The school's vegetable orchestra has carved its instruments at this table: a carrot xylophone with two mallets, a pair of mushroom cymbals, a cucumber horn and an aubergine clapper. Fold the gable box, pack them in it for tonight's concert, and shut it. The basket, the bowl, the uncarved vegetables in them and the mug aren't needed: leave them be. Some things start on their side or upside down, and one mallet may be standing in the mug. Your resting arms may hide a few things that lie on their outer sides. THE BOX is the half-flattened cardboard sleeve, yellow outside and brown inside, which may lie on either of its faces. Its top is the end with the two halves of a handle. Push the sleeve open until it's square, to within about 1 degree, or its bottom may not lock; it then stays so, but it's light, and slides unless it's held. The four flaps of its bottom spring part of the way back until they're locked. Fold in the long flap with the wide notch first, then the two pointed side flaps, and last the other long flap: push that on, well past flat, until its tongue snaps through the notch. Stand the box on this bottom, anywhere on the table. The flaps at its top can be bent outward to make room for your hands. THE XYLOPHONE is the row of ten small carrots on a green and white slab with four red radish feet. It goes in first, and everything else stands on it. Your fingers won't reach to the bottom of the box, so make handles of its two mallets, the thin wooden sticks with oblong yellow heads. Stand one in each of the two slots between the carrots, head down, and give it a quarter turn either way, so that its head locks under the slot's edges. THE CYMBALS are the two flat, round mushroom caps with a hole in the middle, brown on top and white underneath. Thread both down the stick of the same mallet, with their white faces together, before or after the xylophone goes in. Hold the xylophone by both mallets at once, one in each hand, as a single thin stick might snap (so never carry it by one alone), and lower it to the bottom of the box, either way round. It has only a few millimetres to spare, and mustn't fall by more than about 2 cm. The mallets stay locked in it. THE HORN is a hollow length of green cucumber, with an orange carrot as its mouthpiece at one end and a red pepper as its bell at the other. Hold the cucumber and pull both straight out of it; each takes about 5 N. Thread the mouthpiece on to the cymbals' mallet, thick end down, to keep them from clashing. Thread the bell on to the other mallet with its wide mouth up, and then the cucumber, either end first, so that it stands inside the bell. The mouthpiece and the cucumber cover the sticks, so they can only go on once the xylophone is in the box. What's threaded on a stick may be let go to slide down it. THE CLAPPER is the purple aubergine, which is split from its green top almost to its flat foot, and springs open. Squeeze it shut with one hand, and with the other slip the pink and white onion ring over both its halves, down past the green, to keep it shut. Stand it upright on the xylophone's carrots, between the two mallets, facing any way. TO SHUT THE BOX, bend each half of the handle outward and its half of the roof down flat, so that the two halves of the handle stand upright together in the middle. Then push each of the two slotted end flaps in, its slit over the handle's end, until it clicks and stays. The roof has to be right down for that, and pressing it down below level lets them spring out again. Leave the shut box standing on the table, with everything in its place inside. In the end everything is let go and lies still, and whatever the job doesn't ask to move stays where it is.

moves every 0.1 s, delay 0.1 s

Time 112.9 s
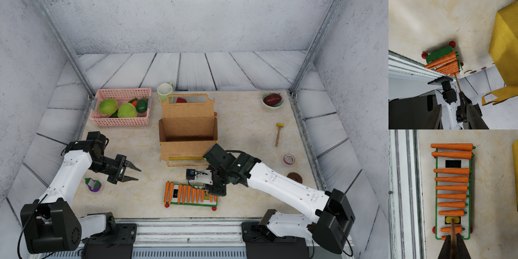C556 R506702319456590504507499600008 L444698331571570501529469590030

R500502501500500499515
R501498501
R501496501
R501496500
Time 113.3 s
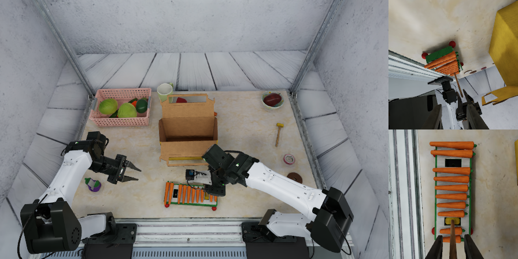C556 R506704319457590503507500600025 L444698331571570501529469590030

R504482500
R507467499
R511457502500502500511
R517456503500504500511
R529477507498509497506
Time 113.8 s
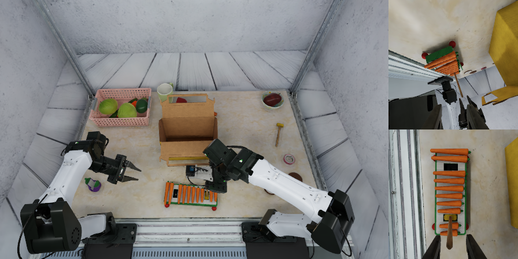C556 R507695321456590505508498600032 L444698331571570501529469590030

R539496510496514495500
R538506510495514495500
R538509512495515495500
R538512512495515494500
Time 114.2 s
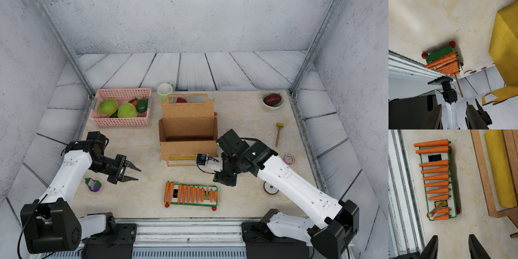C556 R516691326459591510523499597035 L444698331571570501529469590030

R535511512495515495500
R536511512496515495500
R537511513496516496500
R535510512496514496500
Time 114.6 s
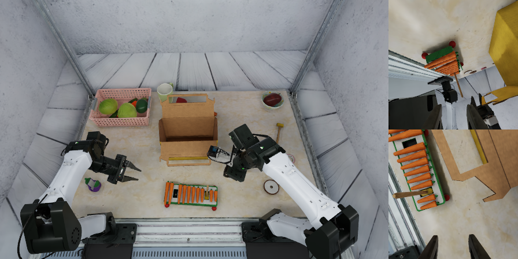C556 R527695332465593514540501592035 L444698331571570501529469590030

R535510513495515496500
R535511514494515496500
R533512513494514496500
R534513514494515497500
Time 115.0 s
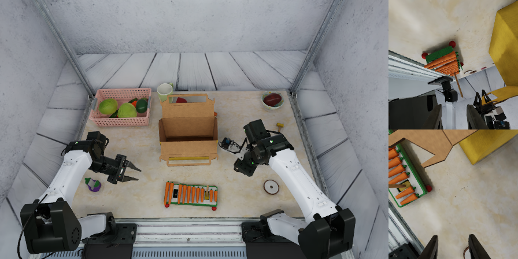C556 R539697339471594517557502582035 L444698331571570501529469590030

R535512515494515497500
R532511514494514498500
R532510517494515498500
R533508520496515498500
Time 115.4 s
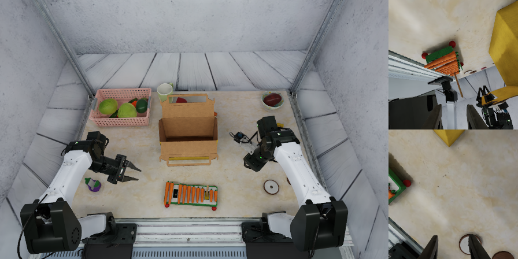C556 R550701344477596515571506571035 L444698331571570501529469590030

R531505521497515498500
R530505525497516498500
R530505528497517498500
R528505528497516499500
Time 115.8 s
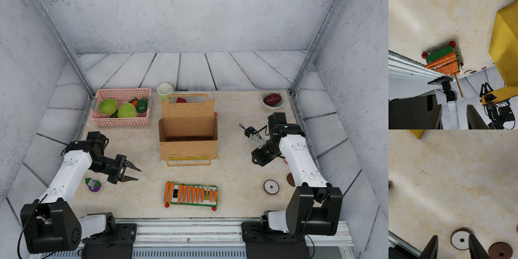C556 R559704349480597514580508560035 L444698331571570501529469590030

R527506530497518499500
R526506532496519498500
R524505531496518498500
R525506532496519498500
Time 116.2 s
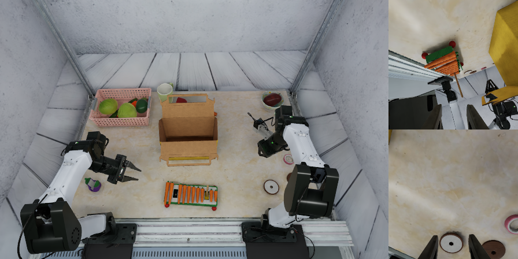C556 R569708360485598512590508544035 L444698331571570501529469590030

R527507532495521498500
R525507529496520498500
R526508530495520498500
R526508529495521498500
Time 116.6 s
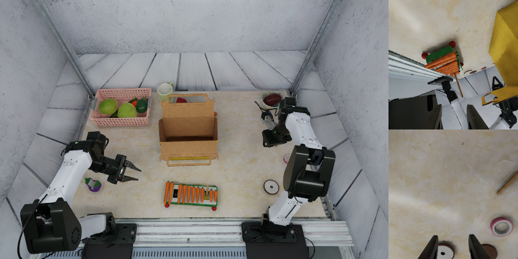C556 R576710371489599511596507527035 L444698331571570501529469590030

R525507528495520498500
R526509527494521499500
R527510526493522499500
R525510524493520499500
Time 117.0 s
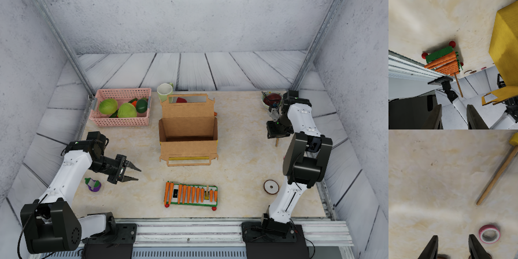C556 R584713382493599511599506509035 L444698331571570501529469590030

R525512523492521498500
R523511521492521498500
R523510520493520498500
R517509509493515499500
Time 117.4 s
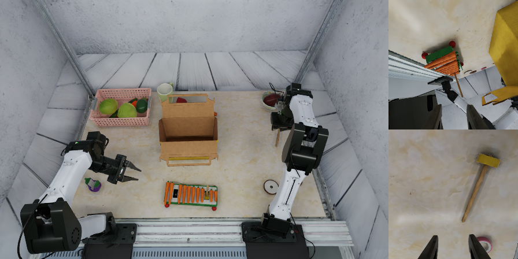C556 R592716394497599510599504491035 L444698331571570501529469590030

R514508504493514500500
R512507503493512500500
R512507506494512500500
R511509503494510500500
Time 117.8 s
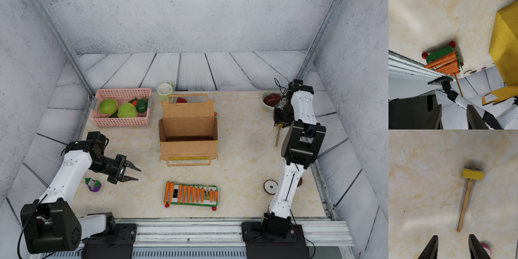C556 R596717399498600508598503479035 L444698331571570501529469590030

R510509499493509500500
R509508498493508500500
R508507499494508500500
R507507498494507500500
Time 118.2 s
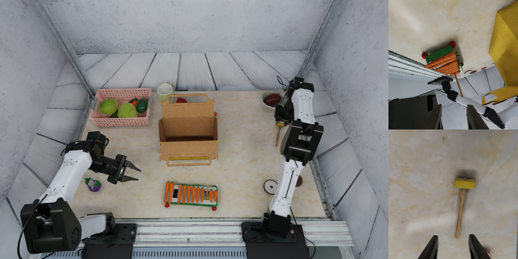C556 R599718403499600506596502473035 L444698331571570501529469590030

R507508498494507500500
R507508497495506500500
R505508494495505500500
R504507491495504500500
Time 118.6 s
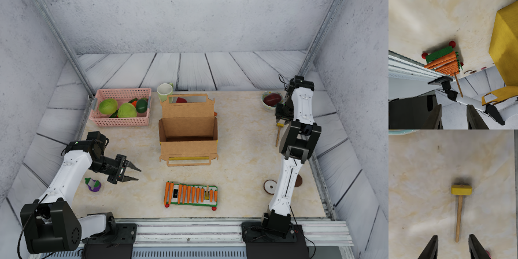C556 R600718405500600506595502469035 L444698331571570501529469590030

R503506492495503500500
R503506493495503500500
R503506493496503500500
R503505495497503500500
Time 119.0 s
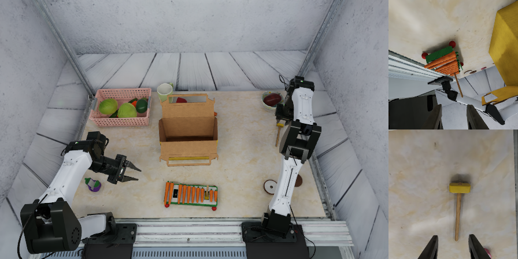C556 R600719404500600504595501468035 L444698331571570501529469590030

R502504496497502500500
R500504497
R499503499
hold
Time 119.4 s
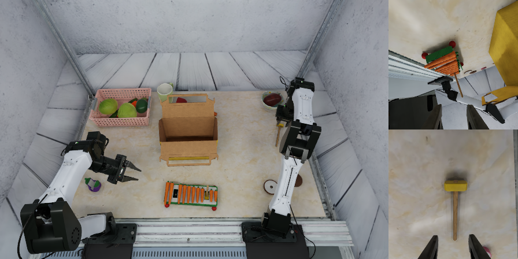C556 R601720402500600501594500466035 L444698331571570501529469590030

R499497501
R500497502
R500497502
R500497502
hold
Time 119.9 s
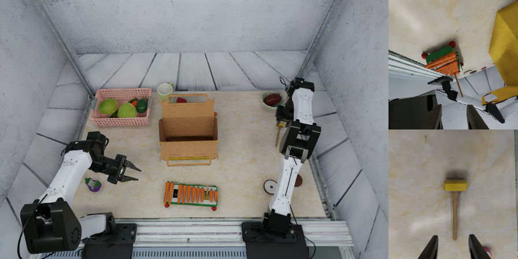C556 R601720402500600500594500466035 L444698331571570501529469590030

hold
hold
R501513501507499498500
R502526502513499496500
R503530504516499494500
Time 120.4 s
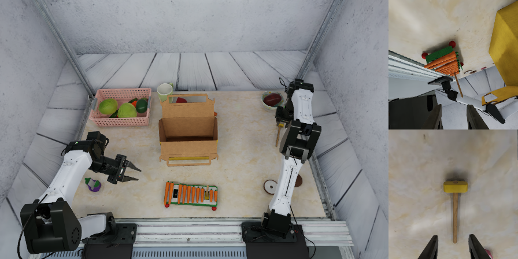C556 R601725400500600499594500466035 L444698331571570501529469590030

R509516522522499492500
R512505533523499492500
R511502530518499494500
R508497522513499496500
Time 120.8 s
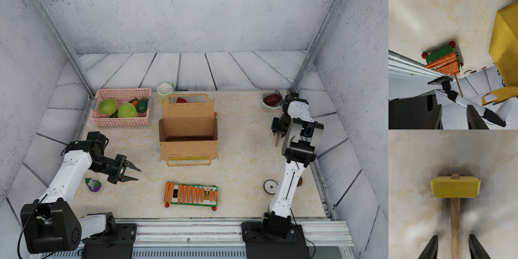C556 R600736399503600507594500466035 L444698331571570501529469590030

R506497515509499497500
R504497508505499498465
R502497504504499499465
R502498503503499499485
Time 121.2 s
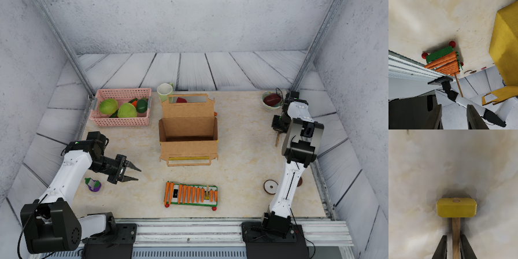C556 R602736403505599514594500466011 L444698331571570501529469590030

R501498502502499499494
R501498501502499499494
R501498501502500500494
R501485497
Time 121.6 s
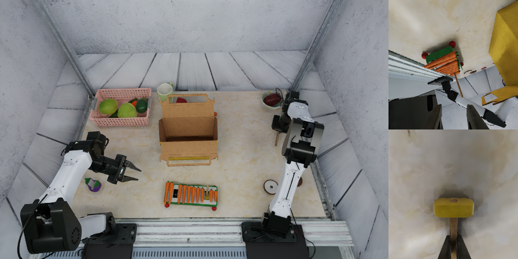C556 R602736403505599515594500466007 L444698331571570501529469590030

R501473494
R501461490
R500452488
R499461491
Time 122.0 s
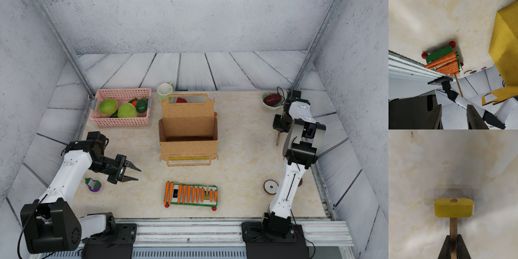C556 R602731401506599516594500466007 L444698331571570501529469590030

R499474495
R499485497
R499490498
R500490499
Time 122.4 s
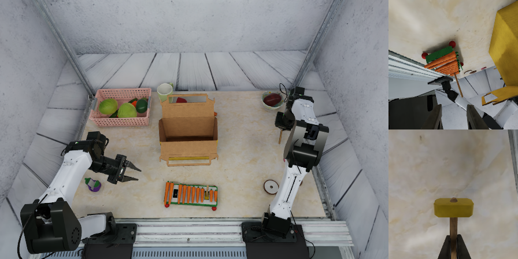C556 R602725400506599516594500466007 L444698331571570501529469590030

R500490500
R500491501
R500492501
R500494501
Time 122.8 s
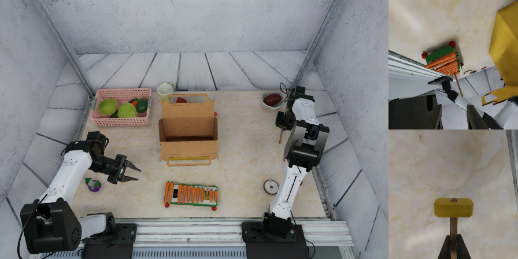C556 R602724399506599516594500466007 L444698331571570501529469590030

R500495501
R500497501
hold
hold
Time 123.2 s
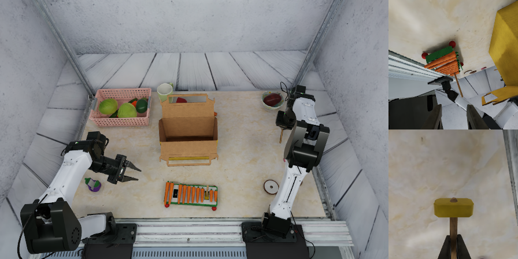C556 R602723399506599516594500466007 L444698331571570501529469590030

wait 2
R489497491499503505494 L507496500500504505506
R477493482499506510494 L514493499499508509506
R470491475499508513494 L517490500500509512500
R463491470497510516494 L516488503502509514500
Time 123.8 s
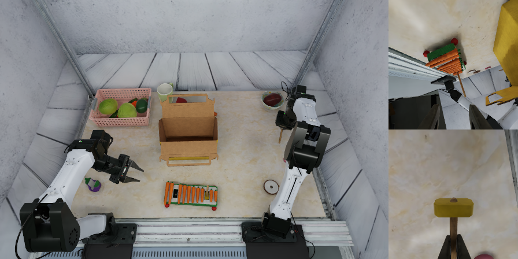C556 R600720397503599517593504464007 L447697330569572496536470589035

R461494470496511517494 L515489503502507516500
R461498471495511517494 L513491503502507517500
R458499469493511518494 L514490503504506517500
R456498469492511519494 L514490503505506518500
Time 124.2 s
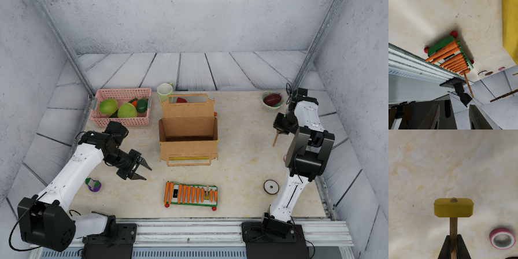C556 R593716390492598517588515455007 L454694330560579491548473583035

R458497471492511518494 L514490504506505517500
R457496469491511518494 L515489505508505517500
R456495468490512518494 L515489506509505517500
R459496470490511517494 L515489506510504515500
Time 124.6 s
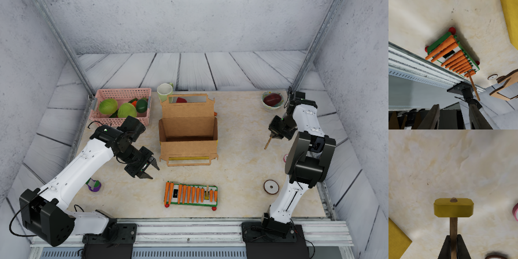C556 R582712381478596515579527444007 L462690329546588489562478575035

R458496468488511517494 L516487507512504514500
R458496467487511518494 L517487507514504514500
R460497468487510517494 L517486508514504513500
R459496467486510517494 L519486509517504511500
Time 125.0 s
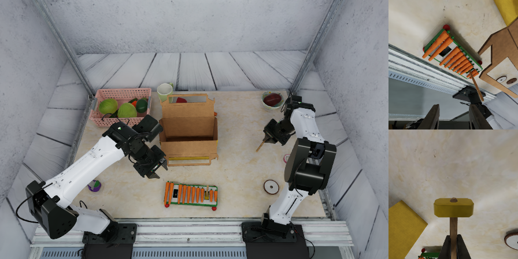C556 R572708374466593512568533435007 L470686328534594493571479567035

R458495466485511517494 L520485510518503510500
R461496468485510515494 L519486509518503509500
R460494467484510515494 L523485511520503507500
R460494466483511516494 L525486512521503506500
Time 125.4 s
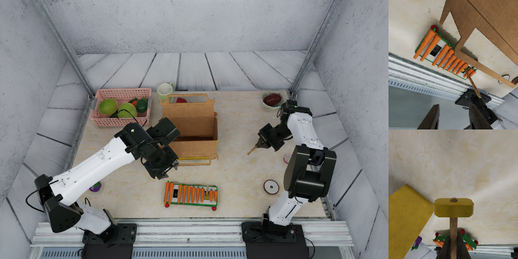C556 R562705366455589508557535426007 L478682327527596503578477558035

R463495468483510515494 L524487513520502504500
R462494466481510515494 L529487514522502502500
R461493466480510515494 L533488516524503501500
R464495468481509514494 L532487515523503500500
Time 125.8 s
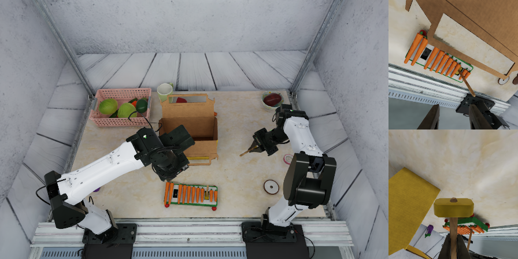C556 R552702358445583503545533417007 L486680326523596515583473548035

R463494466479510514494 L537486516524502498500
R462493466478510514494 L539484517525502497500
R466494468479509512494 L537484516523502496500
R466493467478509512494 L540483516524502495500
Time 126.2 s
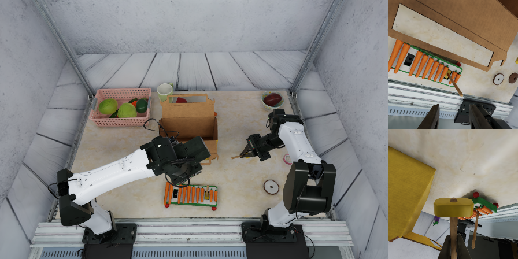C556 R543699351436577498535527410007 L496680326523593529587467537035

R467493469478509512494 L539482516524501494500
R468494469478509512494 L540481515524501494500
R477496477482507509494 L530482514519500494500
R486499485486505506494 L525482515517499494500
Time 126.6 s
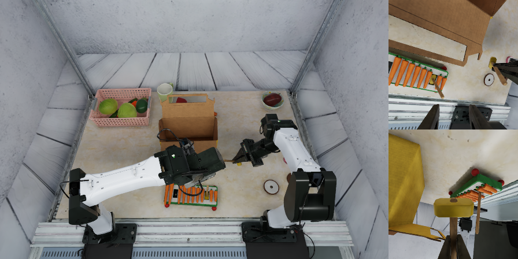C556 R534696343429570493526517405007 L506679326527587542588460527035

R492502491490503504494 L523482514516500494500
R494504491491501503494 L524482512516500494500
R494505491492500503494 L524484510514501495500
R494505491492500502494 L521484510513500495500
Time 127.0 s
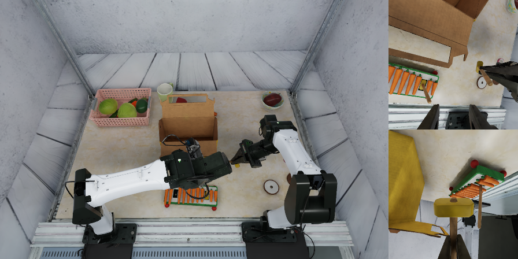C556 R533695342426567492523514404007 L511678327529582549587456523035

R495504493493500502494 L519483511513500495500
R497503495495500501494 L517483510512500495500
R499503497496500501494 L518483509512500495500
R500503498 L518484508512500495500
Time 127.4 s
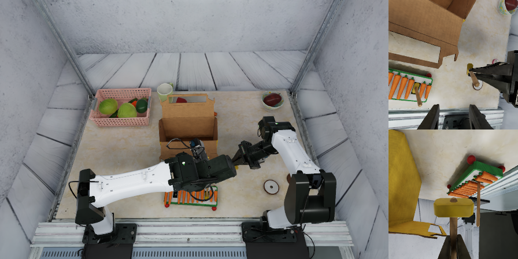C556 R531696341425566490522510403007 L515678328531579553586453519035

R500502499 L515485508511500496500
L511485508509500496500
L509486508508499497500
L508486508508499497500
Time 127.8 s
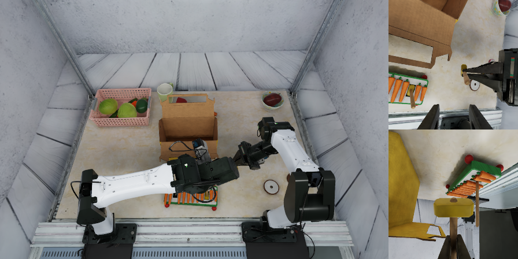C556 R531696340425565488522508403007 L517677328533577555586451517035

L508487508507499497500
L507487507507499497500
L506489506506499497500
L504492504504499498500
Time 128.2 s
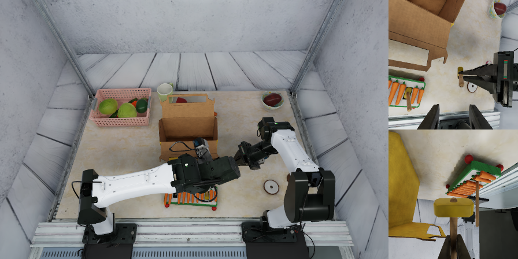C556 R531696340425565488522508403007 L518675329534574558585450515035

L502496502
L501498501
hold
hold
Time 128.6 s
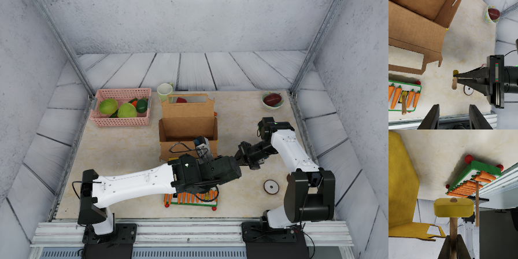C556 R531696340425565488522508403007 L519674330534572560584448514035

hold
L503507506500501498500
L506513512500502497500
L506516514500502496500
L505516513499502497500
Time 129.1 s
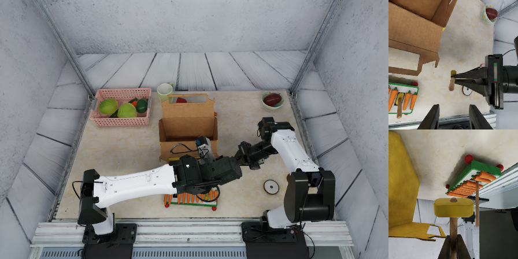C556 R531696340425565488522508403007 L520675331536571561584447513035

L506512512499502496500
L506509509498502496500
L504510507498502498500
L503511506498502499500
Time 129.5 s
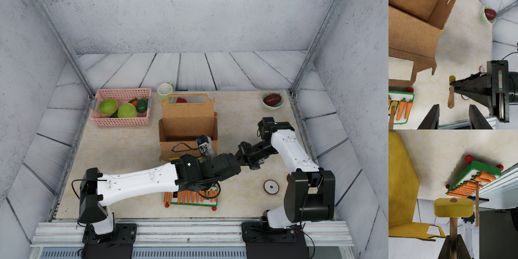C556 R531696340425565488522508403007 L522678335538569561582444512035

L503513505497502500500
L502516505497501501500
L502517506497501501500
L501516505497501501500
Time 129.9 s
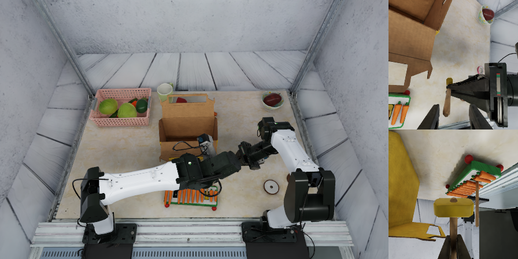C556 R531696340425565488522508403007 L524679336540568561581443511035

L500514504497501501500
L499512502497501501500
L499511501497501501465
L498511501497501501465
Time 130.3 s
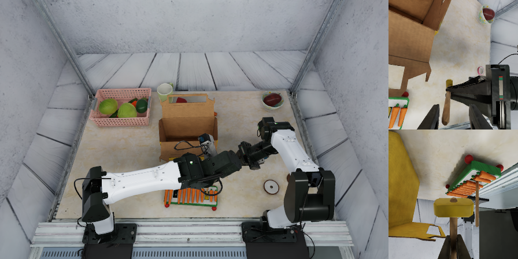C556 R531696340425565488522508403007 L524680337539569561582443511025

L500509501497501500486
L503506501498501498495
L503506501498501498495
L502505501498501499495
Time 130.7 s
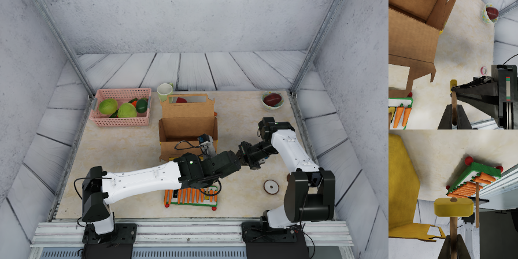C556 R532697341426566489522508403007 L523682337538570561583445511007

R498498499 L502503500
R497496499 L501502499
R497496498
R497496499
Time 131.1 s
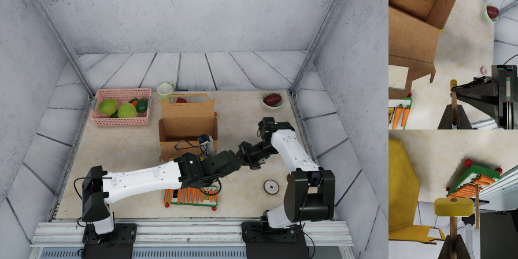C556 R532697341426567489522507403006 L524682338539570560582444512007

R497496499
R497496499
R497496499
R497497499
R498497499
R498497499
R498497499
R498497499
R498497499
R498497499500499501530
R498497499500499501530
R500499500500500500522
R508506506501503495500 L496499500
R510508508502503493500 L495498501
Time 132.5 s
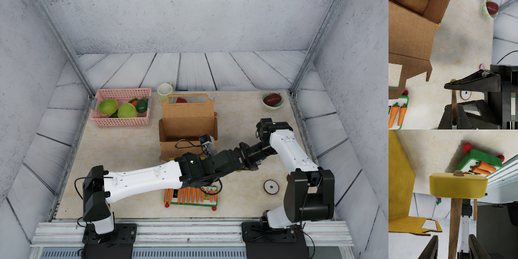C556 R529694338422560485524508403035 L525683337541570558581443512007

R509508507502502493500 L495498501
R509508507502502493500 L495498501
R521500504503501492494 L495498501
R532491500503500492494 L496497501
